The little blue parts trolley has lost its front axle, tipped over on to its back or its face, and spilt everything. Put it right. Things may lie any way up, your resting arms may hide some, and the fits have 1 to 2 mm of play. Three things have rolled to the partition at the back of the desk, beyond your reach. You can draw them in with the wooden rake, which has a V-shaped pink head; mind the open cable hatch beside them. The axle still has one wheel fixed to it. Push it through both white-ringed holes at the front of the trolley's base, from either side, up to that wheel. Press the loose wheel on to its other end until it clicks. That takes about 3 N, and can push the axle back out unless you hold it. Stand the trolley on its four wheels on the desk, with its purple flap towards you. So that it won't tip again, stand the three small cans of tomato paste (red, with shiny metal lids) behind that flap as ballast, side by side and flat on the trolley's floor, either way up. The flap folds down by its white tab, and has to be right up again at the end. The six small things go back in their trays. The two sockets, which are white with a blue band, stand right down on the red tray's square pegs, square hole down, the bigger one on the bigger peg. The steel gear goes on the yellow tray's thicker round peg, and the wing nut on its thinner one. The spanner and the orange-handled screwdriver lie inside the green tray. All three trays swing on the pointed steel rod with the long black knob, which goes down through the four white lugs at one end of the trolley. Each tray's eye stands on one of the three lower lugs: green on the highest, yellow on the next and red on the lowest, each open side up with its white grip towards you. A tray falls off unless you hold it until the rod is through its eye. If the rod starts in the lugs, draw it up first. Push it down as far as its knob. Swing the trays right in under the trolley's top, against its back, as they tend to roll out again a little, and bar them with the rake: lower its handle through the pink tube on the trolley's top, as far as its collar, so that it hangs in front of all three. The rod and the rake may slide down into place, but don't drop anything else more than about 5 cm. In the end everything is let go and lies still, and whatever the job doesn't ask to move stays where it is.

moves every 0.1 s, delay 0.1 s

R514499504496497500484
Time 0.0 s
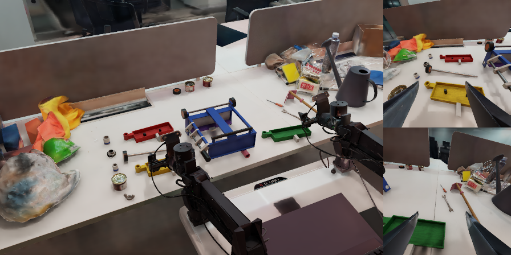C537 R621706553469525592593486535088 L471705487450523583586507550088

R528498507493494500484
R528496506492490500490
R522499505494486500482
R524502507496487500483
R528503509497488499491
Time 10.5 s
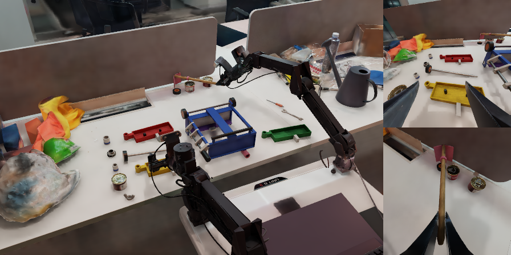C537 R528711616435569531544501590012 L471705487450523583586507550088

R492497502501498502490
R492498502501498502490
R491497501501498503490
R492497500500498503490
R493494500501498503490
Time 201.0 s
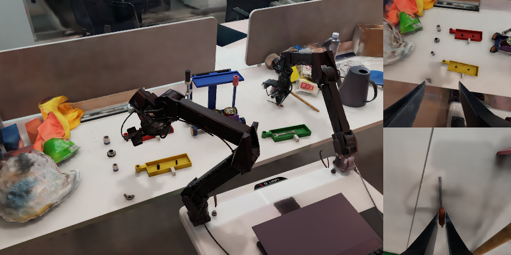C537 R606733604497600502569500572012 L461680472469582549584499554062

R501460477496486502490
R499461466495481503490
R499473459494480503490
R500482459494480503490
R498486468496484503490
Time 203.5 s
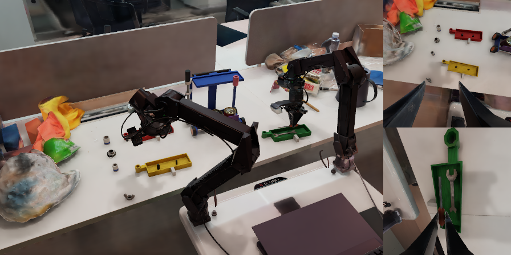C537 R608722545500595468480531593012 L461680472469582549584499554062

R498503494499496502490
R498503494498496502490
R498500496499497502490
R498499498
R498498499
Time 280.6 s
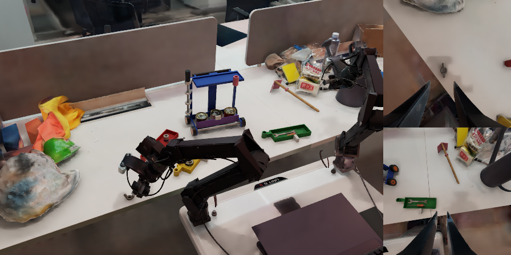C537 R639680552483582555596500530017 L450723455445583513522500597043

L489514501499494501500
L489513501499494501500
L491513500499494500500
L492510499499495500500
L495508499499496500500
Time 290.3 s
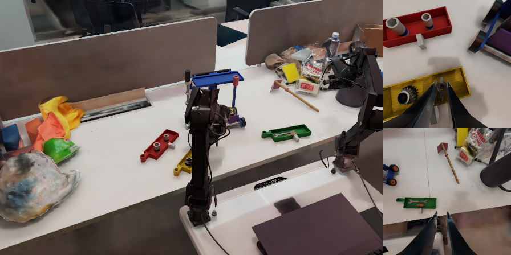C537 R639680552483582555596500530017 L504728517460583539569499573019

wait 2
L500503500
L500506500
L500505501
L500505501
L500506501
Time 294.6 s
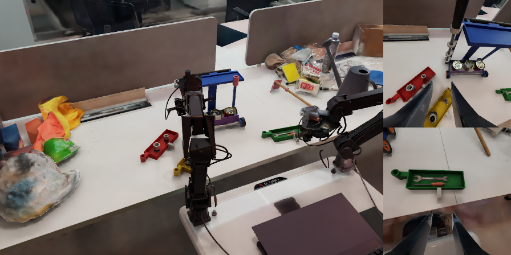C537 R614720525487576564597495525036 L495682528494559581597485518035

R494506506512498509500 L497467514510514501500
R496500505508500505500 L498466515511515501500
R499497505505501502500 L497465517512517502500
R501497504503501500500 L499470514510514501500
R502497504503501500500 L500469515511515502507
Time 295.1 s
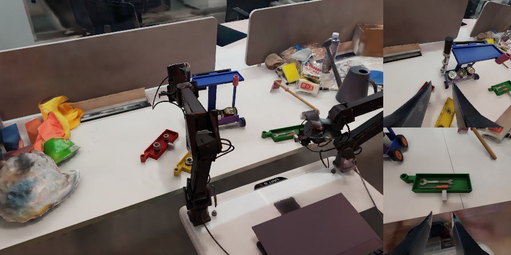C537 R612722525479569569596501528036 L491669535510546588599485496038

R502498504503500499500 L498466517512518502507
R502498504503500499500 L496463520515521502505
R502498503 L498464520515522502500
R501499502 L502475512511515502500
L503480512511515502500
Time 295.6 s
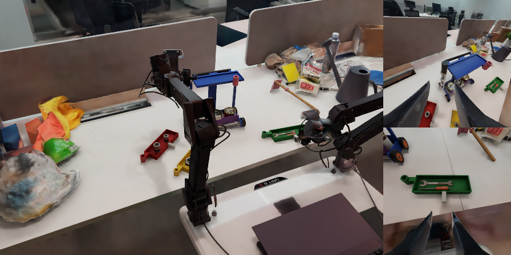C537 R612722526479568571596501528036 L488657542532533589595489470045

L502481515512516502500
L502484514510514502500
L505492510508511501500
L507497509507509501500
L505501508507508501500
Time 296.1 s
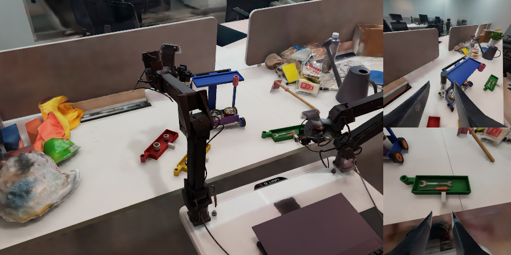C537 R612722526480568571596500528036 L489655548546524586589494454045

L505501507506507501500
L505500506505506501500
L505500506505506501500
L505500505505506500500
L505501505505506500500
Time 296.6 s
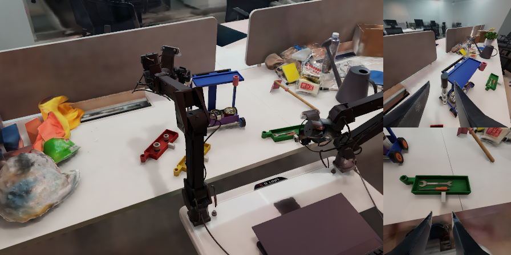C537 R612722526480568571596500528036 L490657551551520584586497448045

L504499503504505500500
L504497501503503500500
L504495500502502500500
L503496499
L502496499
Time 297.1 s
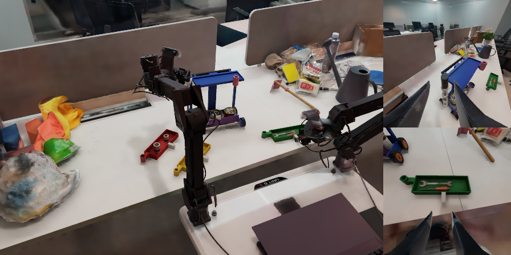C537 R612722526480568571596500528036 L490658552553519583585498447045

L503495499
L503496499
L502496500
L501497500
L500498500
L500498500
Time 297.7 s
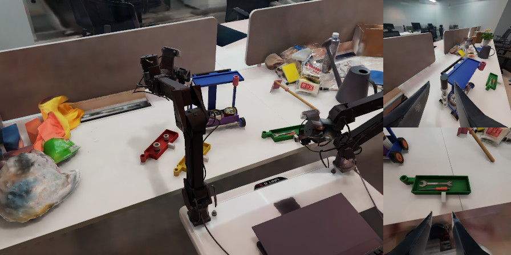C537 R612722526480568571596500528036 L490657552554518582584499446045

hold
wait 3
R498509509 L505510507
R496516517 L509518512
R493514513 L507520512
R490511509499497501500 L503520511
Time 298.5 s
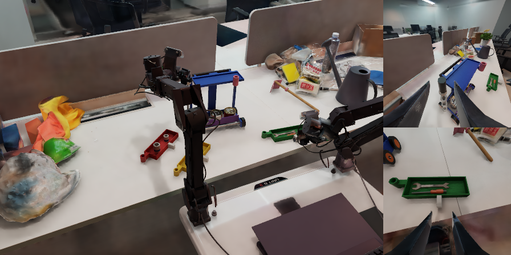C537 R613726531483567572597499524036 L494661555555517582583499444045

R491511509499497501500 L503515511
R492511508498498501500 L503516511
R491508507498497502500 L504515509
R492506504499497502500 L502513506
R493506503499497501500 L500512505
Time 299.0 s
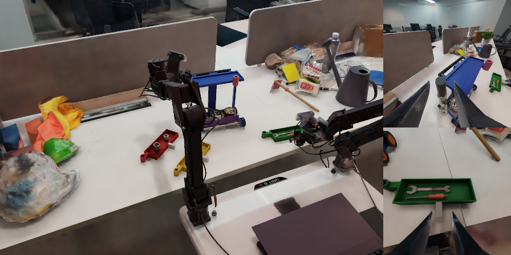C537 R611730536482567572597499525036 L495665558555517582583500445045

R493506503 L500512505
R493505504 L501512506
R493505504498499503500 L502512506
R494504503498498503500 L501511505
R494503500499498502500 L499509503499500500462
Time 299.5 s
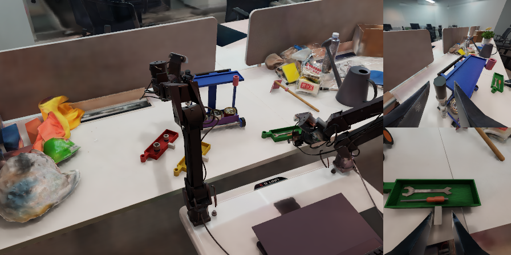C537 R611733538482567572597498525036 L496667560555517582583500445045

R494501499 L498507502499499500462
R495500499 L499506501499500500475
R497500499 L500505501499500500488
R497500499 L500505501499500500488
R497500499 L499505501499500500488
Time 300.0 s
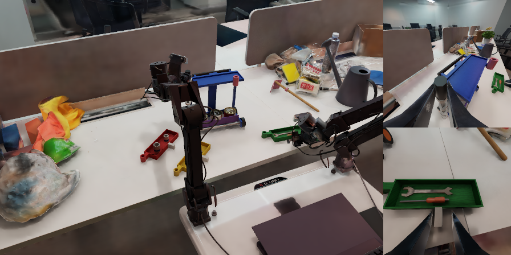C537 R610733538482567572597498526036 L496668561555517582583500445020

R497500499499499501464 L499504500
R498500499499499501464 L499504500
R498500499499499501478 L499504500
R500500500499500500489 L499504500
R500500500500500500489 L500504500
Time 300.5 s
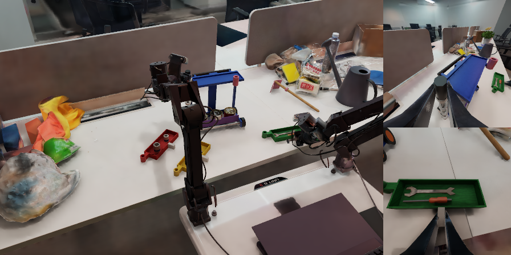C537 R610733538480567571596500527012 L496668561555516582583500444020

R499500499500500500489 L500504500
L499504500
L499503500
L500503500
L500503500
L500503500
L500503500
L500503500
L499503500
L499503500
L500502500
L500502500
L500502500
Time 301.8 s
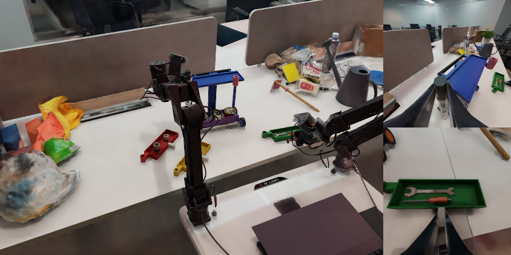C537 R609733538481567571596500527012 L496668561555516582583501444020

L500502500
L499502500
R500488500 L500496500
R499476500 L500489500
R486471502 L500484500
R475473502 L501479499
R470474503501500502490 L502473499502501499490
R481482504502501503490 L504474498504502499490
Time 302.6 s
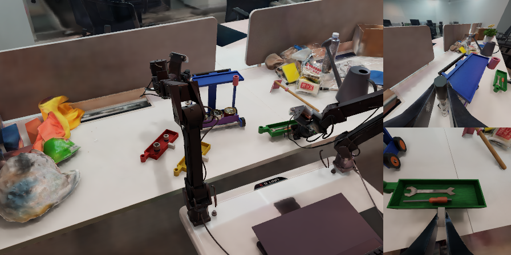C537 R602722537480569570596498529012 L496668561553522582584498446020

R480483504502502502490 L505468498506503499490
R474481504 L505461498507503499490
R466475506502501503490 L505455498508504499490
R479483505502501503490 L505460497508504499490
R480484504 L505458497509504500490
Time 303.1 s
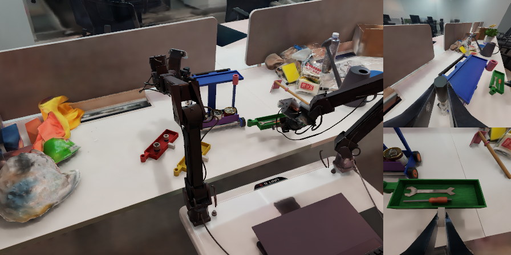C537 R590715538478569569595500530012 L496664561553524582585496447020

R474482504 L506455497509504500490
R465477506502501502490 L506450497510504500490
R479484505502502502490 L506457497510504500490
R480485505502502501490 L506457496510504500490
R475482505 L506455496510504500490
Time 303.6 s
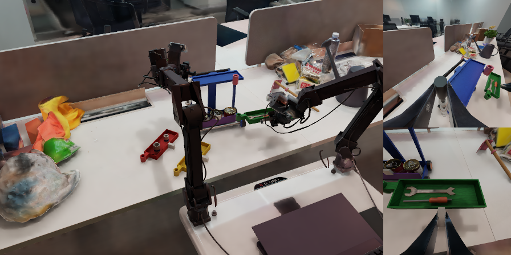C537 R579709539479569569595498530012 L495659562552525582585495447020

R466477506502501502490 L506451496510504500490
R479484505502501502490 L506457496510504500490
R480485505 L506458496510504500490
R474482505 L506456496510504500490
R466477506502501503490 L506453497510504501490
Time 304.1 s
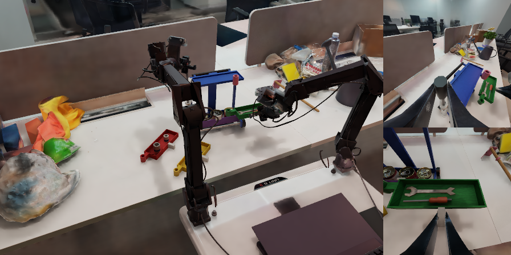C537 R565702540479569569595499531012 L495653562553525581585494447020

R479484505503501502490 L507454496511504501490
R480485505 L507454495512504501490
R474482506502501501490 L507454495511504501490
R466477506502500502490 L507448495512504501490
R480484505 L507453495512504501490
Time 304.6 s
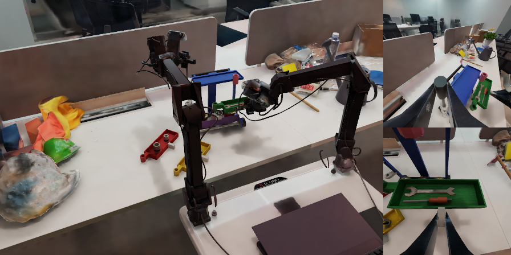C537 R552695542477569569595500532012 L495646562552525582585494448020

R480486505 L507456495511505500490
R474483506 L507456495511505500490
R469480507 L508452494511505500490
R480485505 L509451493512505501490
R485488507501501501490 L508459493512505501490
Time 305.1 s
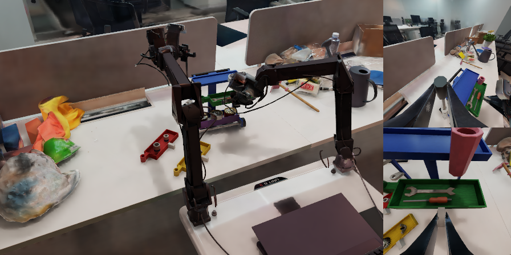C537 R540690543477569569595499533012 L495639562552524582585494447020

R485488508 L506469495511504501490
R485488508502500502490 L506473496510504501490
R488491507 L507473496510504501490
R490492506 L507473495510504501490
R492492506 L506472495510504502490
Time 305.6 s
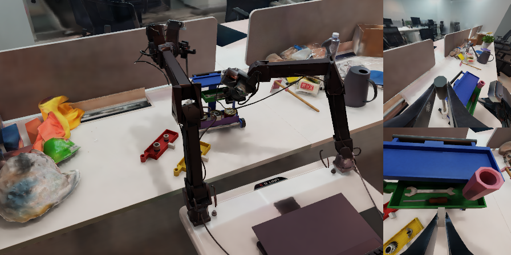C537 R534687546477568569595499533012 L495638562553523582585494447020

R493492505 L506475495509503502490
R493492505 L506480496508503501490
R492492504 L504489498505502501490
R493493504 L502496500
R496494503
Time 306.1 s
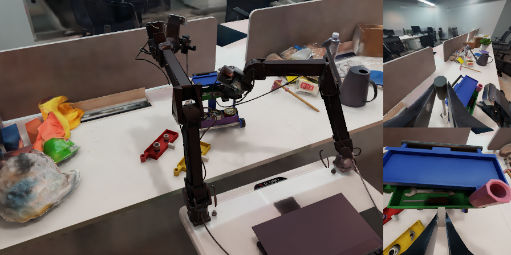C537 R530686547477568570595499533012 L496631561555517582583500445020

R498495503
R499495502
R499495502
R499495502
R499495502
R499495502
R499496502
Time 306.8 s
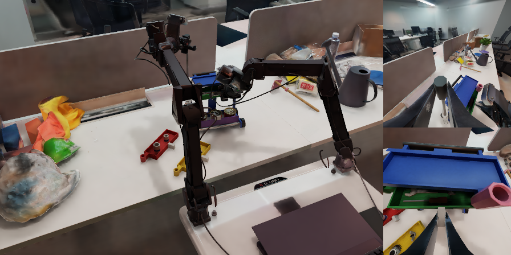C537 R530685547477568570595499533012 L496631561555517582583501444020

R499497501
R500497501
R500498501
R500498500
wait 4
R498500506501502501490
R495502511501503502490 L499500500
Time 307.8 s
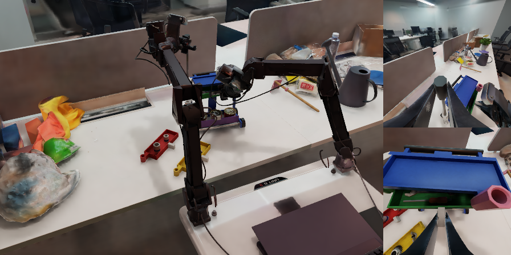C537 R530684548476567570595500532012 L496631561555517582583501444020

R495504512501503501490
R496508509
R497507508
R496505509
R496504510
